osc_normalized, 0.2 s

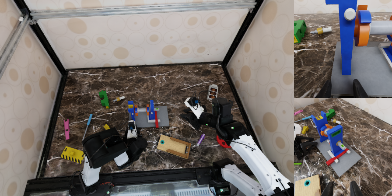R 255 -158 199, 56 65 -51, 76 -65 0, 23. L 278 101 32, 96 3 -28, 2 -100 -2, 33. Camera -113 46 927, 54 -4 -84, -7 -100 0

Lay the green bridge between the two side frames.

[0.000, 0.000, 0.000, 0.000, 0.000, 0.000, 0.49, 0.003, -0.001, 0.002, -0.001, -0.001, 0.008, 0.29]
